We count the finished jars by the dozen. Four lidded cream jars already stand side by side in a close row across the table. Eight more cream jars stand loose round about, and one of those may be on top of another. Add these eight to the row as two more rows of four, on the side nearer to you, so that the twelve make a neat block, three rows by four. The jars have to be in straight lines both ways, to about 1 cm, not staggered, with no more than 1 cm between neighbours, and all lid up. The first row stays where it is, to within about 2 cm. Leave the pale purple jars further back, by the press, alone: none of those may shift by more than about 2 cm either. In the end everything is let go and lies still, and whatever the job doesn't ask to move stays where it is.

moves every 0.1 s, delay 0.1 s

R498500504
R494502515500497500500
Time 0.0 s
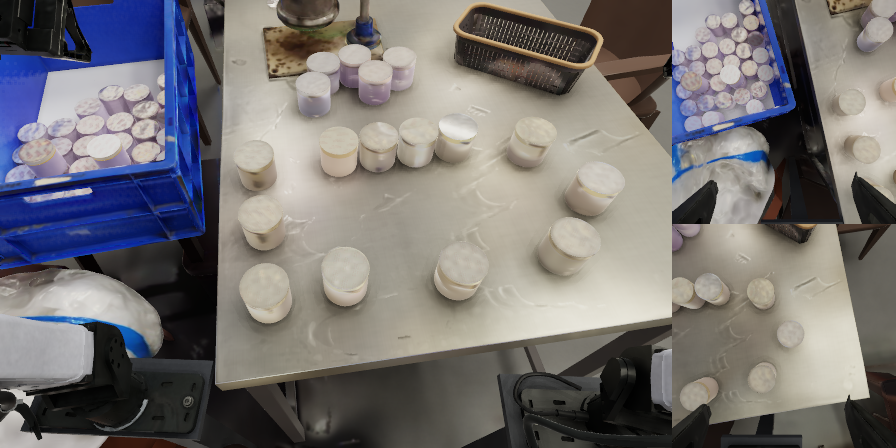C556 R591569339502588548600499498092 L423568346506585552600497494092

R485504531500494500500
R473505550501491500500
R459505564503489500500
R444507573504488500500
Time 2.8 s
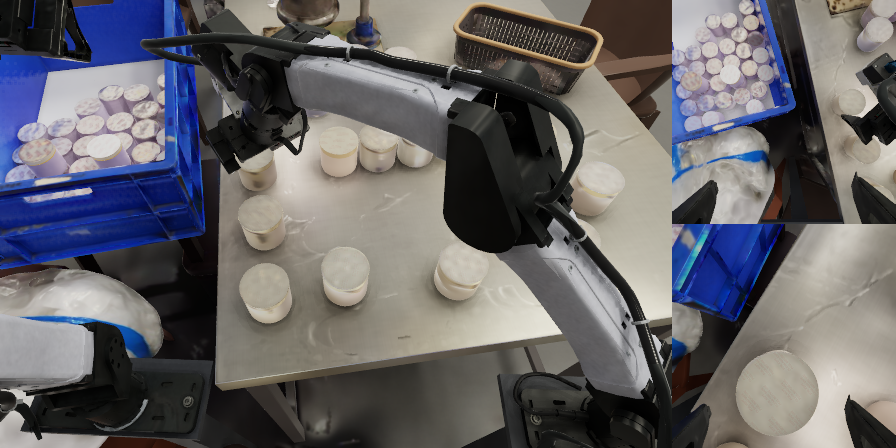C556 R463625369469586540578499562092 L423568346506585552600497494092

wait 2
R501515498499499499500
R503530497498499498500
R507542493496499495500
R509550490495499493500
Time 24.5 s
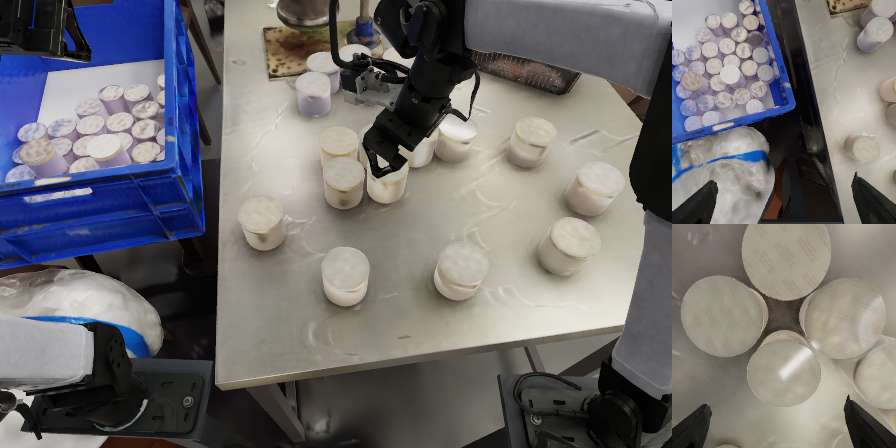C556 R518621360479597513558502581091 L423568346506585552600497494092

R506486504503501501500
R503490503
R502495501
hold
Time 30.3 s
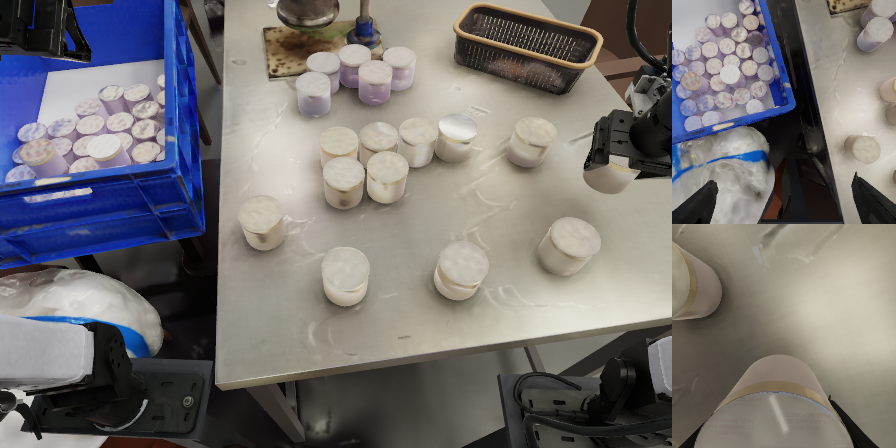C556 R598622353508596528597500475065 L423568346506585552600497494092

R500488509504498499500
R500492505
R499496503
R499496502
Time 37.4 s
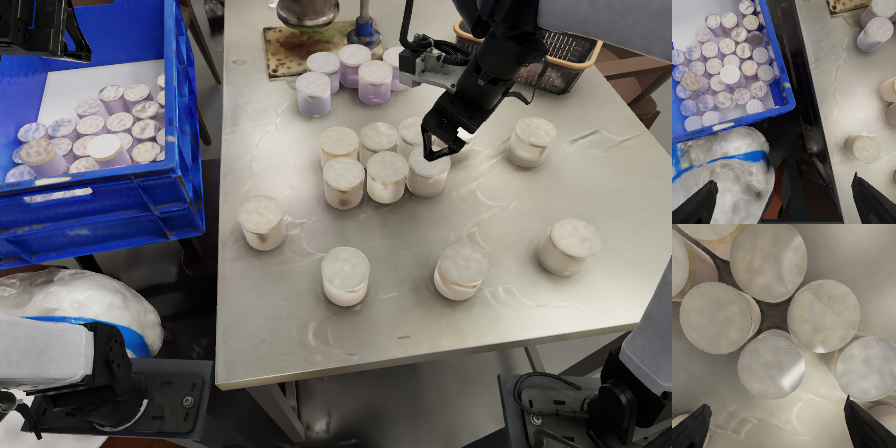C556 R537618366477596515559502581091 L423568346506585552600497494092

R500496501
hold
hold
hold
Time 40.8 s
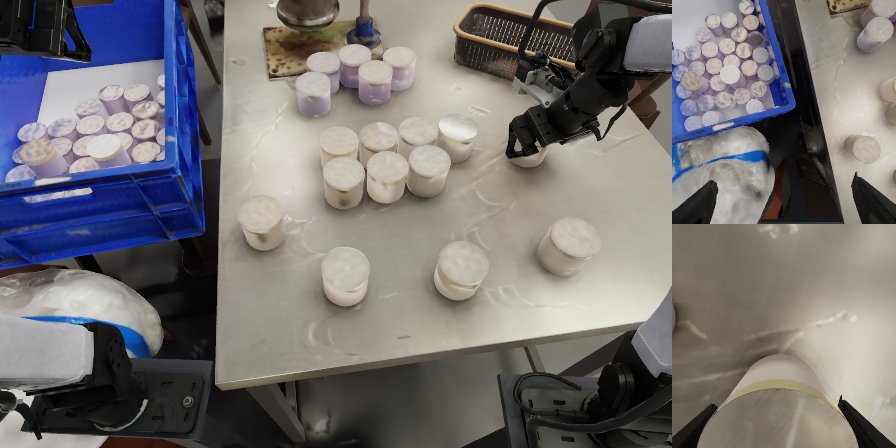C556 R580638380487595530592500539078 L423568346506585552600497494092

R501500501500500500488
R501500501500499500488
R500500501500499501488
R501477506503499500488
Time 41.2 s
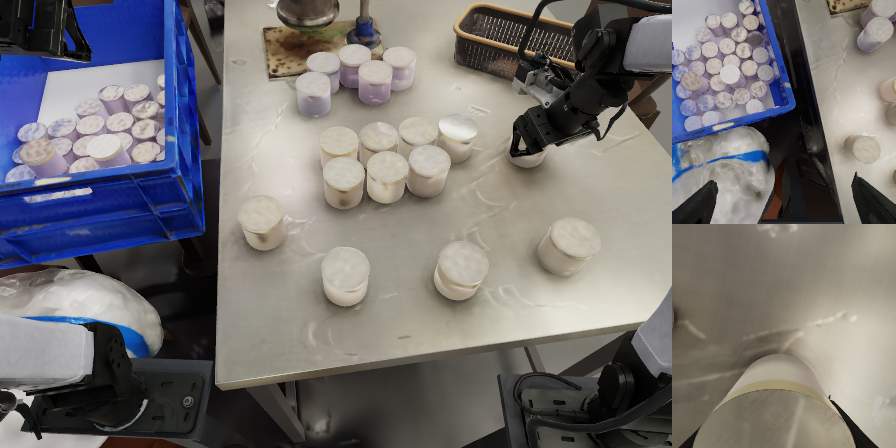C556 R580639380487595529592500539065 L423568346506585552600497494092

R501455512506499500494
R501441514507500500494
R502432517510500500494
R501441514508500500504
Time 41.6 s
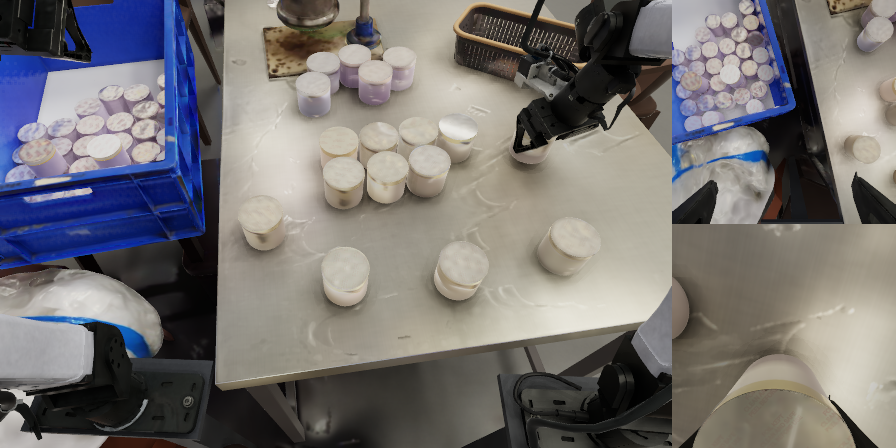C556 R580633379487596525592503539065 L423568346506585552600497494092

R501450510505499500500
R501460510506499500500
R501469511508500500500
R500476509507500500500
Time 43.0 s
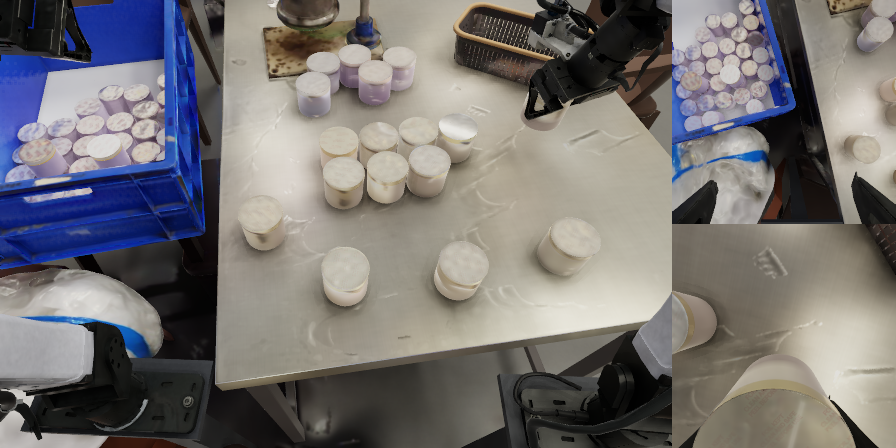C556 R580619382487595530592500539065 L423568346506585552600497494092

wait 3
R489502492499494500500
R479502485499489500500
R470503478499484500500
R467505472498482500500
R468508471497481500500
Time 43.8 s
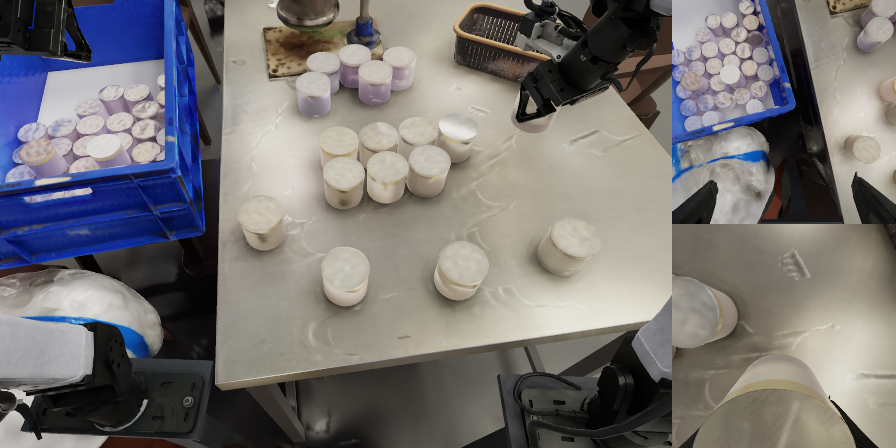C556 R574618379484594529588500548065 L423568346506585552600497494092

R469510471497481499500
R469512470497481499500
R468511470497481499500
R472521471495483499500
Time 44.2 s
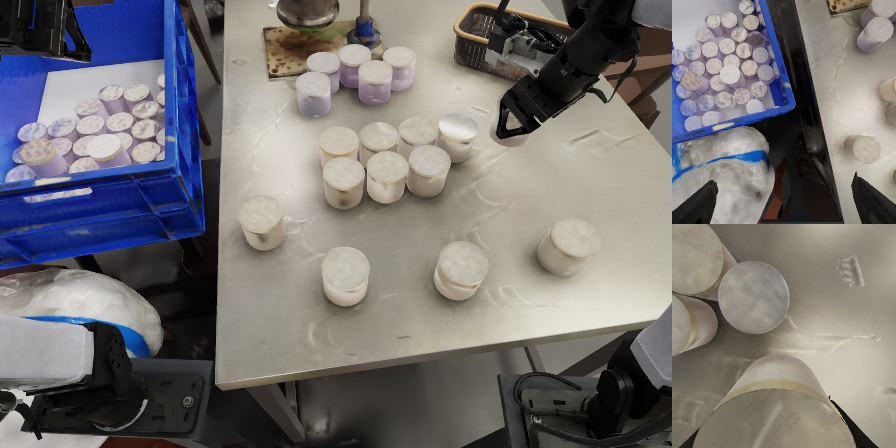C556 R563618371479595525577500564065 L423568346506585552600497494092

R476532471494484499500
R484535475493487499500
R489540481494488499500
R492544488495489499500
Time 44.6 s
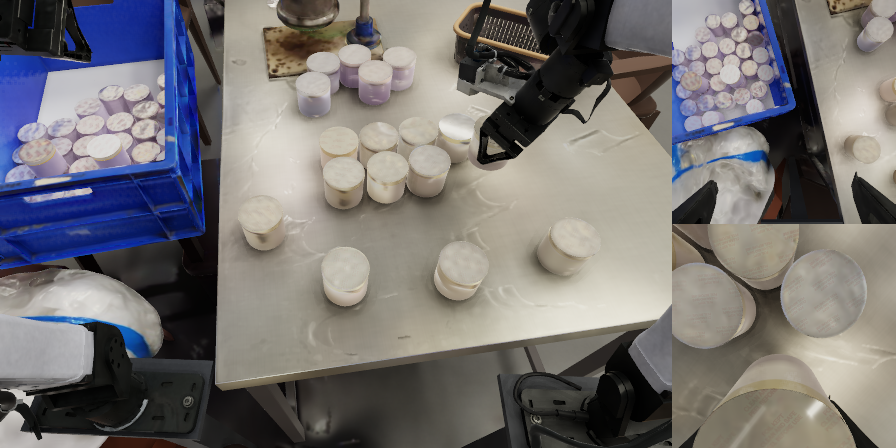C556 R556623365477595519567501575065 L423568346506585552600497494092

R493552489494491499500
R493558488492494499500
R495553486491496499500
R497543485491498499500
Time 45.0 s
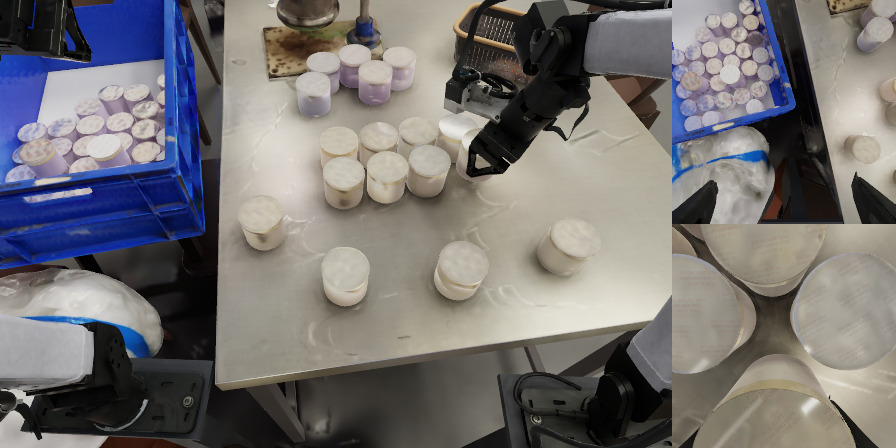C556 R554633366475595519561500579065 L423568346506585552600497494092

R496529491494498500500
R494522498496498500500
R494516499497499500500
R494510501498499500500
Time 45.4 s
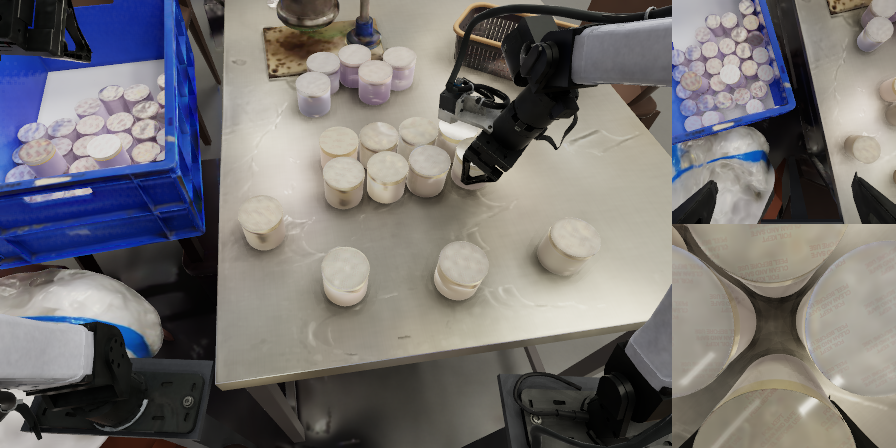C556 R552636366475595518560500580065 L423568346506585552600497494092

R496508501
R497508501
R498509500
R498509500
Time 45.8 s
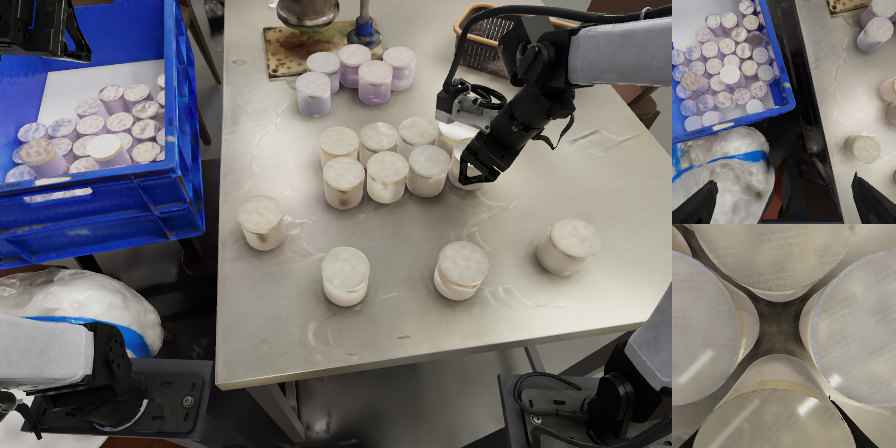C556 R552636366475595518560500580065 L423568346506585552600497494092

R498509500
R498509500
R498509500
R499508500
R500505500
hold
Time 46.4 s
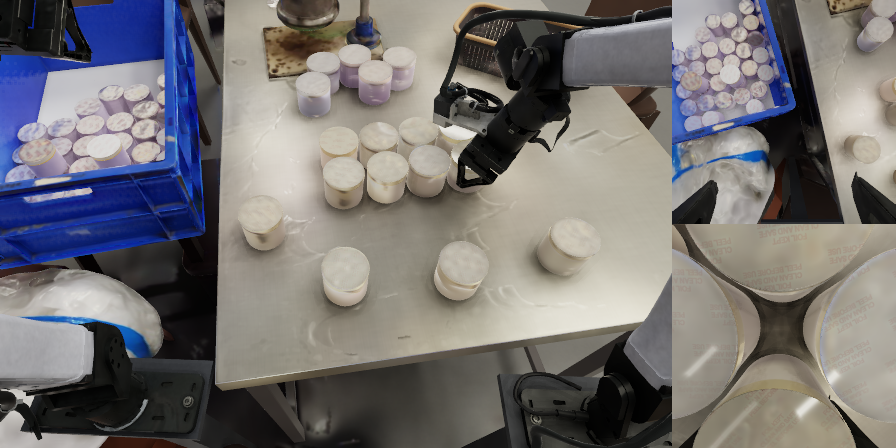C556 R551638366475595517559501580065 L423568346506585552600497494092

R500500501500500500528
R500500500500500500528
R500501499499500500515
R501503497
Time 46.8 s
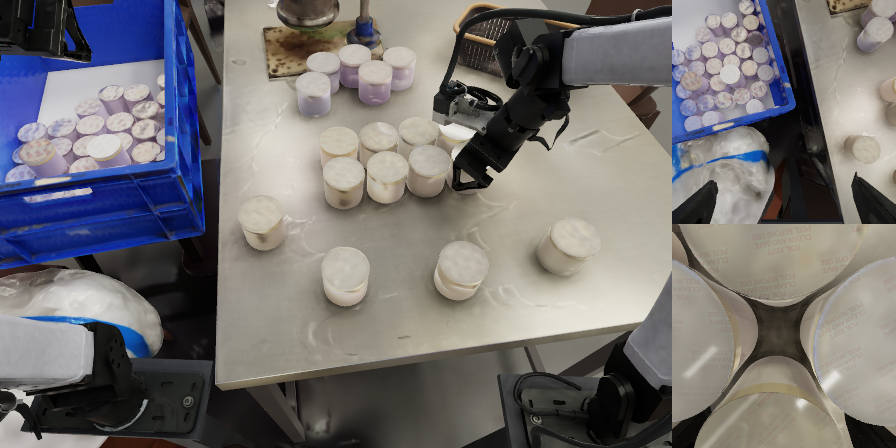C556 R551638367475595518559501580091 L423568346506585552600497494092

R501503498
R501503498
R502486500501500500500
R503468503503500500500
R505454504504500500500
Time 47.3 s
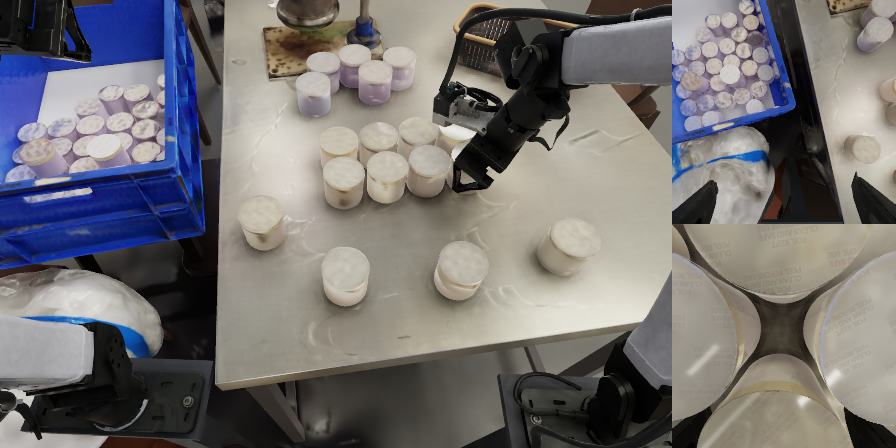C556 R551637366475596515559503580091 L423568346506585552600497494092

R506444504506500501500
R495443501505500501500
R483447499504500500500
R486464500503500500500
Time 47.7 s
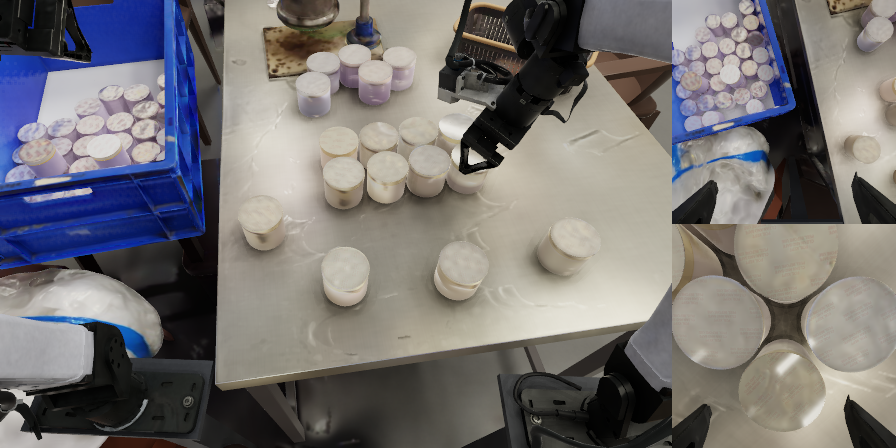C556 R550624366475596514559504580091 L423568346506585552600497494092

R492478500504501500500
R501486500503502499500
R503488499503502499500
R504488500503501499500
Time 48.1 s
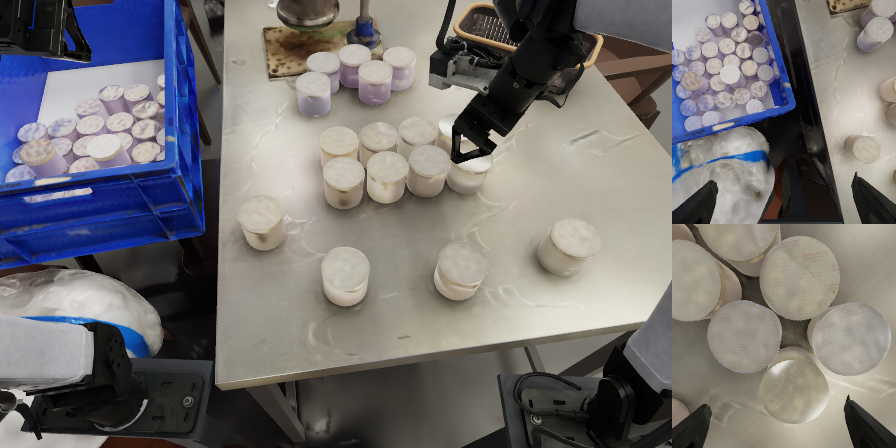C556 R547620366474596514559504581091 L423568346506585552600497494092

R503488500504501499500
R503489500503500499500
R503492500
R502497500
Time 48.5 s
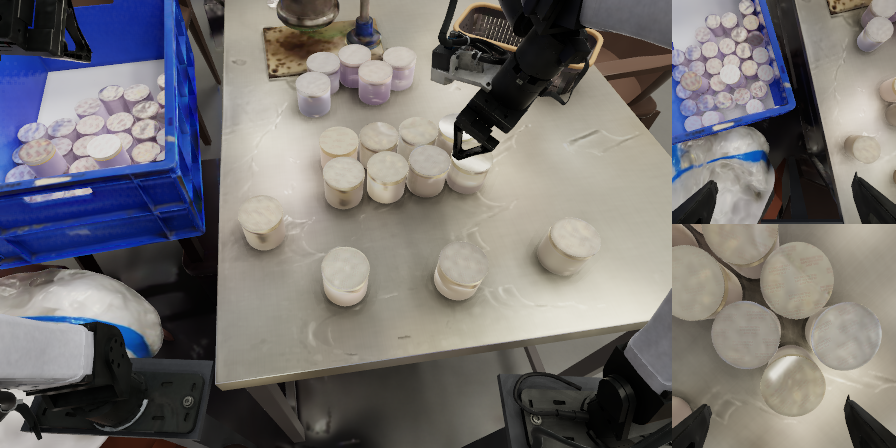C556 R547617365474595516559503580091 L423568346506585552600497494092

R502500500
hold
hold
hold
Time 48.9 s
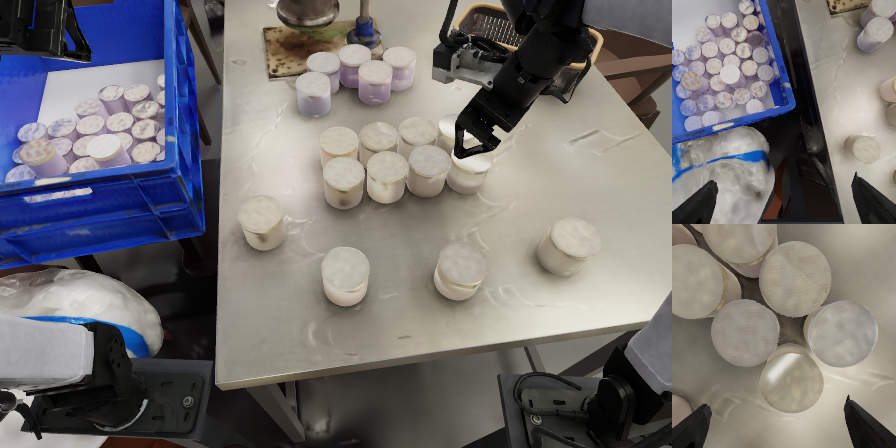C556 R547617365475596516560502580091 L423568346506585552600497494092

R495500501
R478501503
R454503503
R427507501499500499500
R407516495497502499500
R395524486496505498500
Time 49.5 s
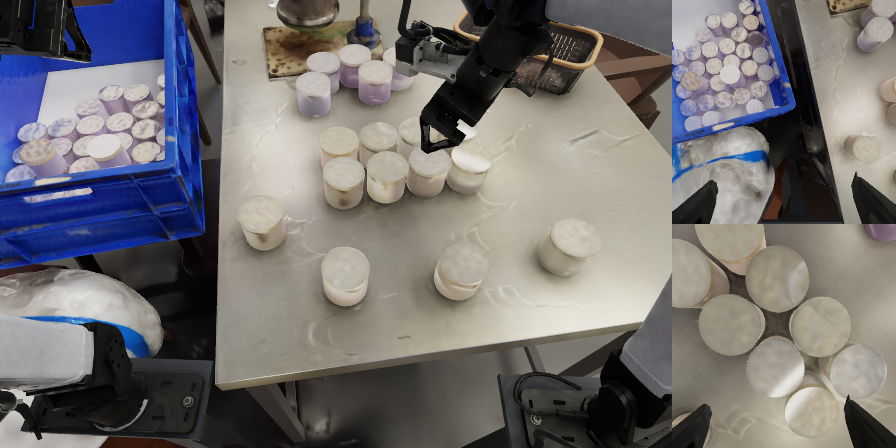C556 R530614365474595519555498583091 L423568346506585552600497494092

R390527474496507499500
R391526463497509499500
R399525455498510500500
R414525454499510500500
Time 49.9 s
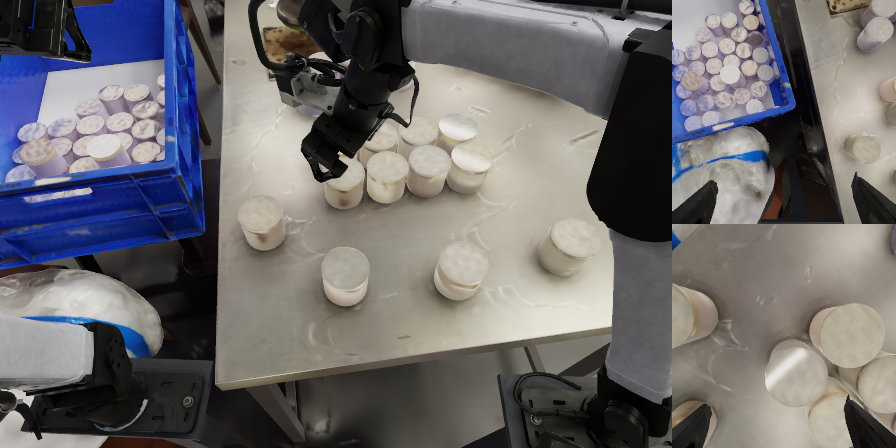C556 R491617353473595517552499585091 L423568346506585552600497494092

R435524460499510500500
R460522475499510500500
R482519492499509499500
R494518502499507498500
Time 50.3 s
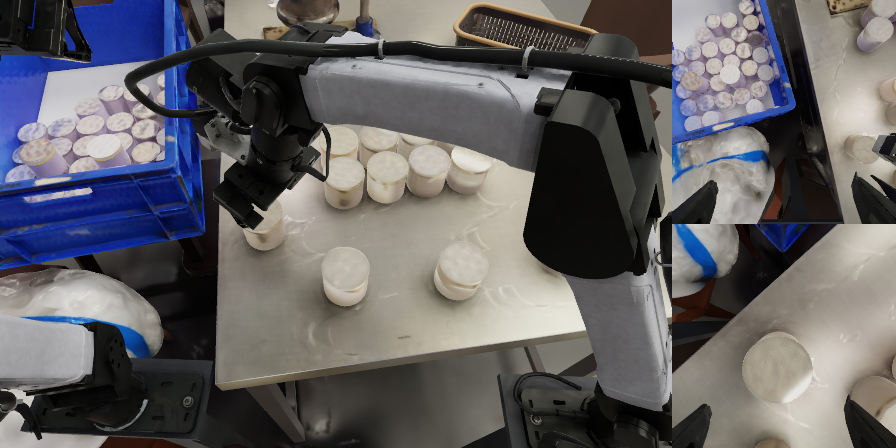C556 R470619338471594519555500584091 L423568346506585552600497494092

R498518505499505497500
R500519505499504497500
R501520504498503497500
R501520504498502497500
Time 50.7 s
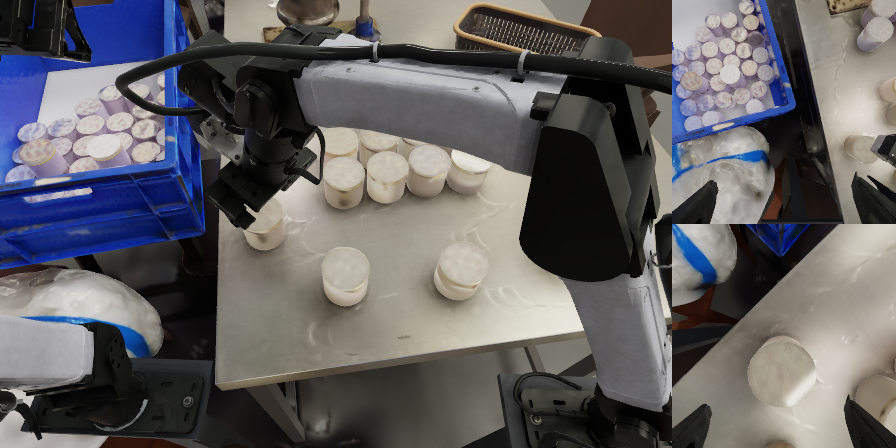C556 R469619338472594520558500581091 L423568346506585552600497494092

R501517502498501497500
R500510501
R500503501
hold
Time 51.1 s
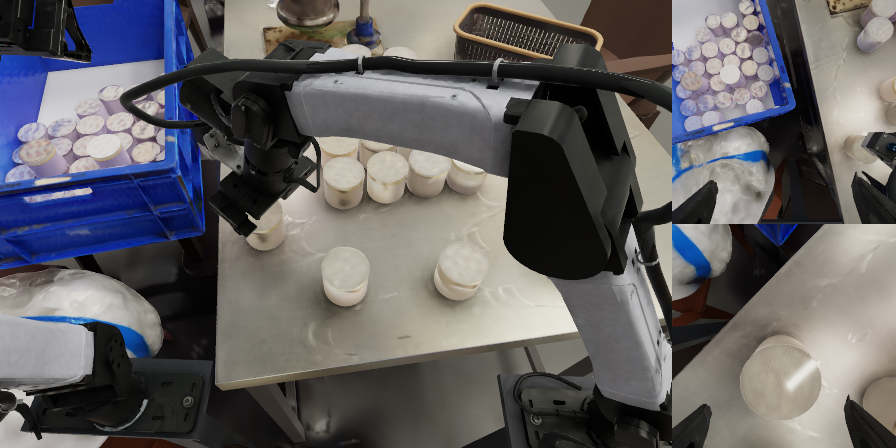C556 R469624338475595519559500581091 L423568346506585552600497494092

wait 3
R502514499500500499500
R505528498499500497500
R511540494497500494500
R513549493495500493500
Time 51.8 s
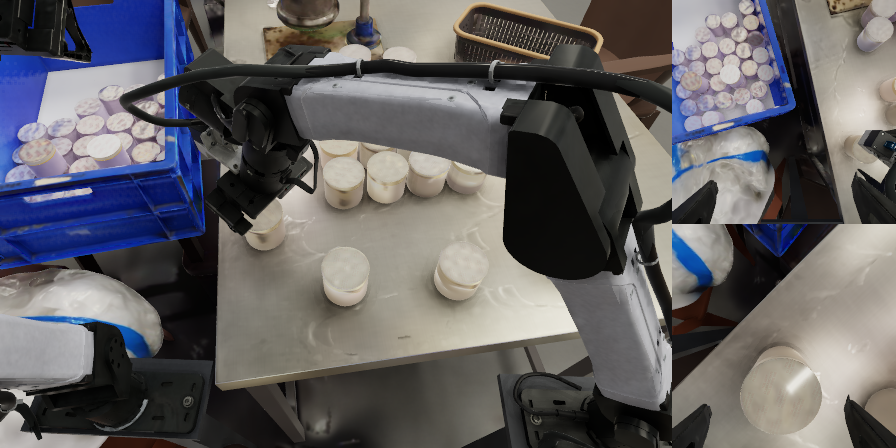C556 R467626340472594521559500581091 L423568346506585552600497494092

R510551495496500494500
R509541495497500495494
R510530495497500496494
R509517496498500497488
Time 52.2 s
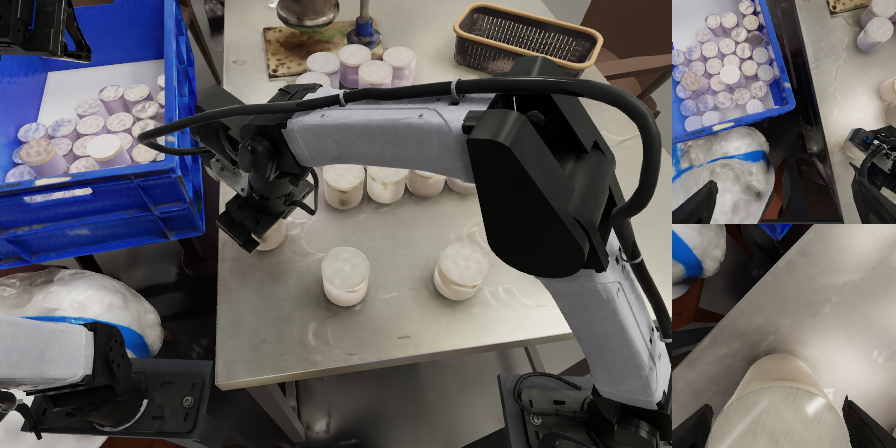C556 R467637340474595519559500581087 L423568346506585552600497494092

R507511497498500498488
R506507498499500498488
R503503500499500499488
R503504499499500499488
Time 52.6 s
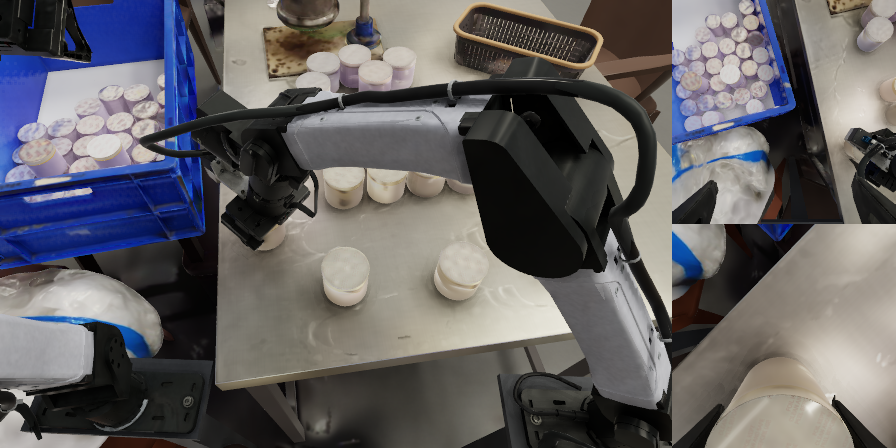C556 R467637340474594520559500581069 L423568346506585552600497494092

R503504500499500499488
R501483501500500501488
R499462502501500502494
R498450503502500503494
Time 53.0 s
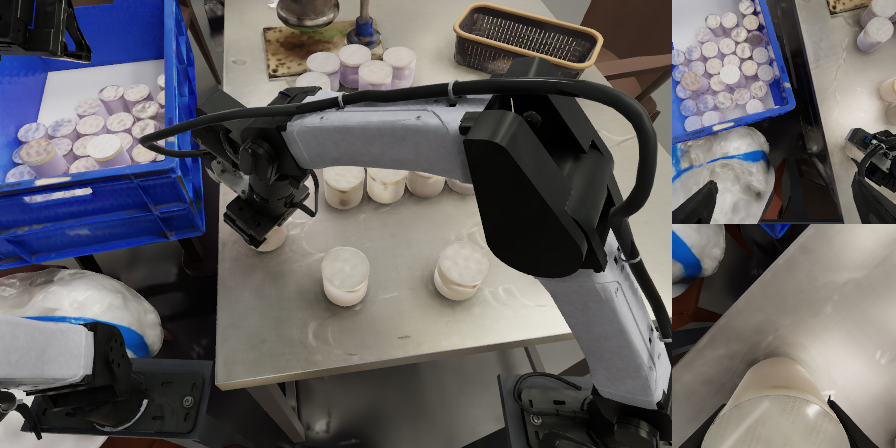C556 R468636339475595519559499581065 L423568346506585552600497494092

R496443504503500505494
R497454503502500503504
R497463503501500501500
R496474504
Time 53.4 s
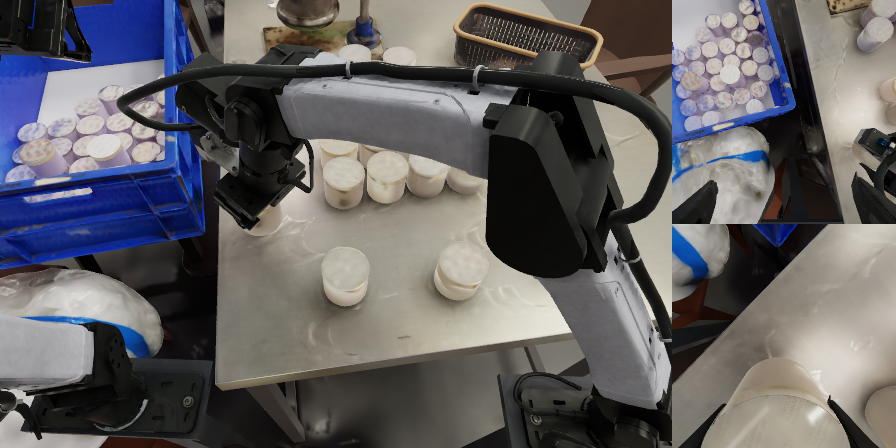C556 R467624340475595519559499581065 L423568346506585552600497494092

R497490503
hold
R503503499
R503500499
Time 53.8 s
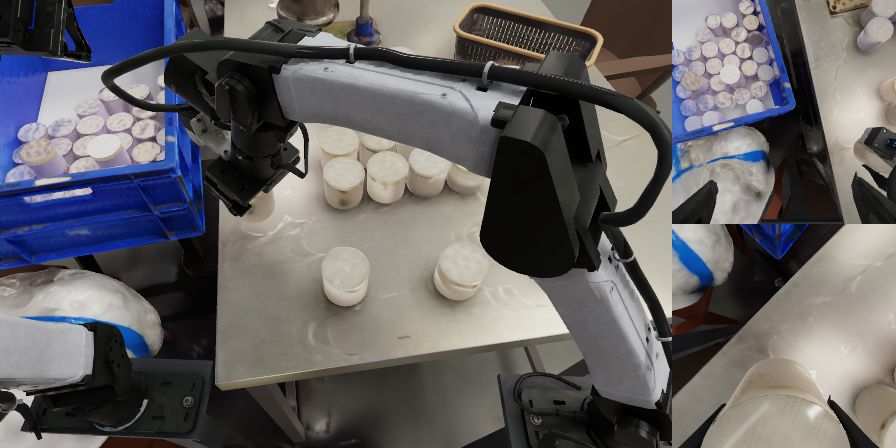C556 R466620341474594520559499581065 L423568346506585552600497494092

R502498499
R502498500
R502498500
R501497500
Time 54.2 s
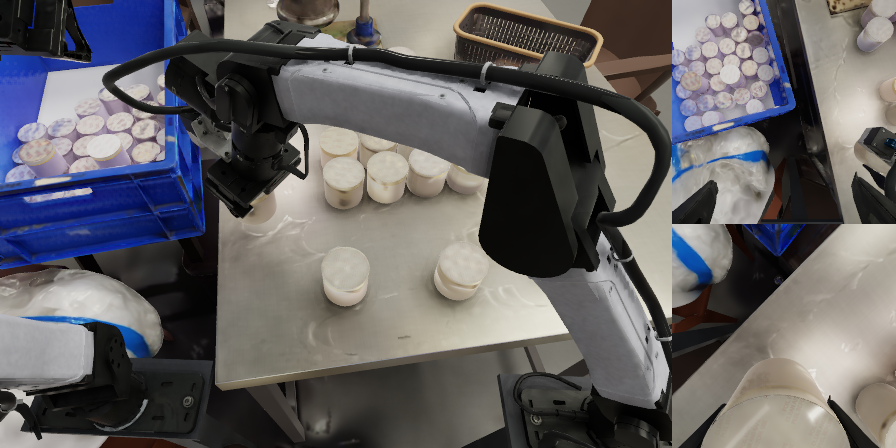C556 R466620341475595519559499581065 L423568346506585552600497494092

R501497500
R501497500
R500497500
R500497500
R500497500
R513498499500504501500
R525498498500507501500
R538497496499510500500
R541491498500512501500
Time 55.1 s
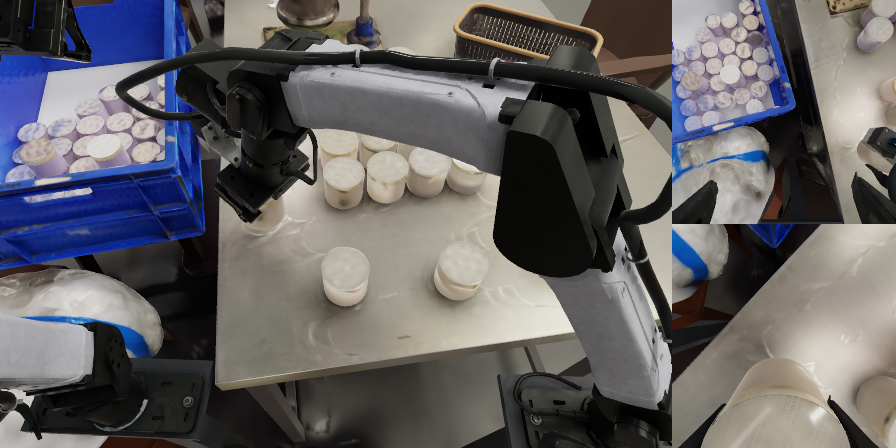C556 R471623340477595519561499579065 L423568346506585552600497494092

R540490498501513502500
R539492496501513502500
R540496495501513501500
R541498495500513501500
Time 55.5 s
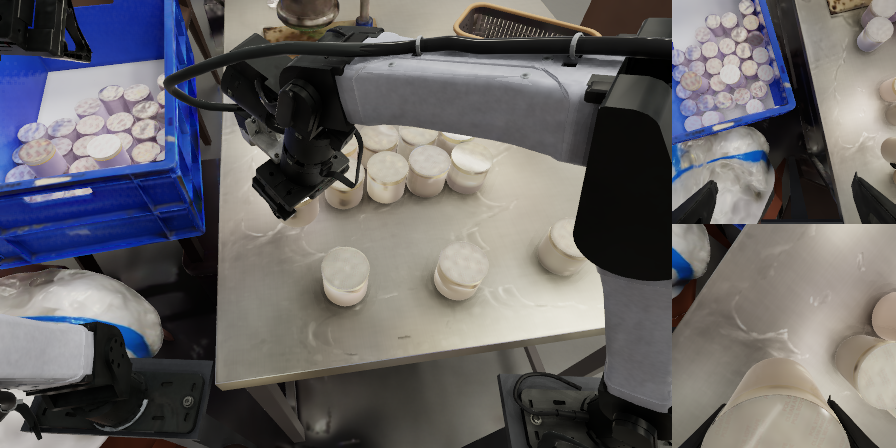C556 R483621340478595522570499571065 L423568346506585552600497494092

R541498496500513501500
R541498496500513501500
R538509495500512499500
R536521494499511498500
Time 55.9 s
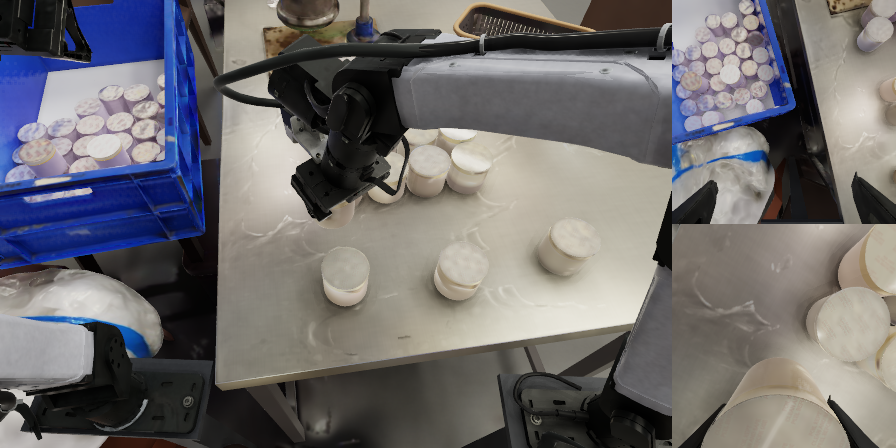C556 R496620339481595525579499562065 L423568346506585552600497494092

R529524494498509497500
R521531495497507497500
R512535499499506499500
R508539500499505499500
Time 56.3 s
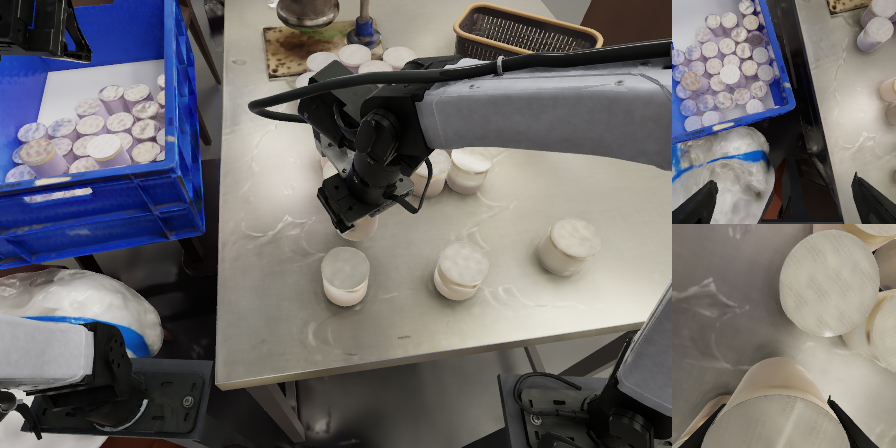C556 R503628338485595526583499555065 L423568346506585552600497494092

R508544499498504497500
R508541498497503496500
R510536496496502495500
R506523500497501497500
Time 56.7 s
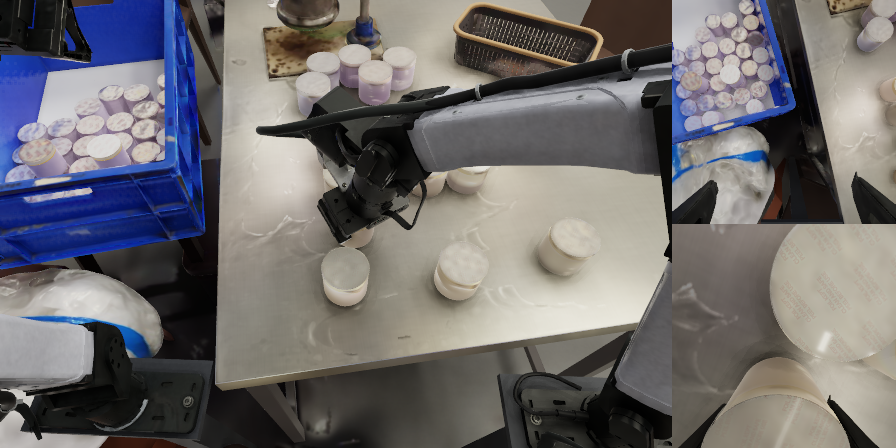C556 R503636340484595527585499553065 L423568346506585552600497494092

R500513506499501499500
R497506507500501500500
R495501508500501501500
R496501507
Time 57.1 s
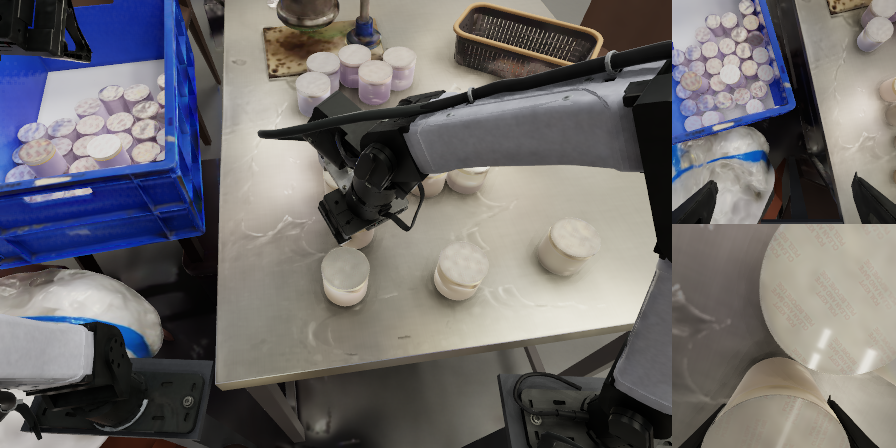C556 R502638341484595527585499553065 L423568346506585552600497494092

R497502505
R499504503
R499505502
R499505501
R499505501
R499504501
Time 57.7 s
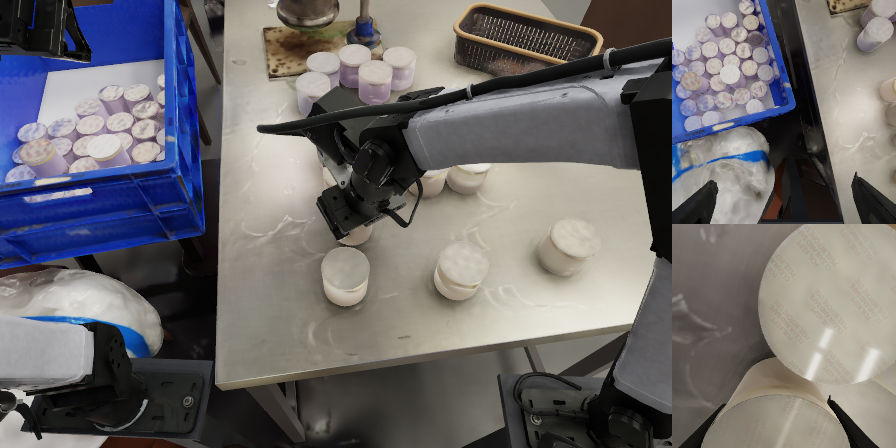C556 R502637342484595528585499552065 L423568346506585552600497494092

R498502501
R498501501
hold
R500501499500500500527
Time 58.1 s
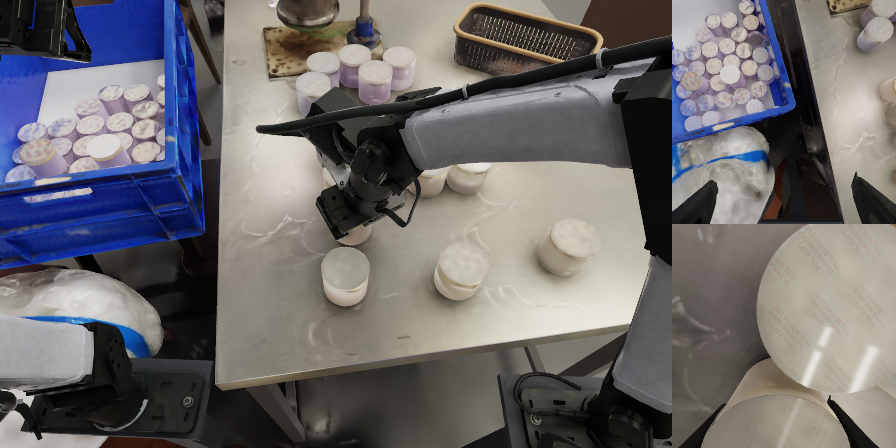C556 R502638343484595528585499552065 L423568346506585552600497494092

R500501499500500500527
R500501499500500500515
hold
R500502499
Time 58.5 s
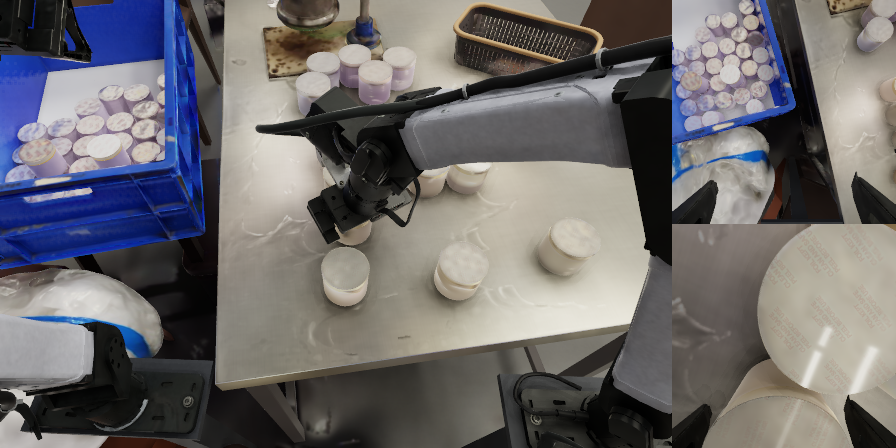C556 R501638343484595528585499552091 L423568346506585552600497494092

hold
R499484499501500501500
R498467500502500502500
R498453499503500503500
R497442499504500504500
R496441493503500503500
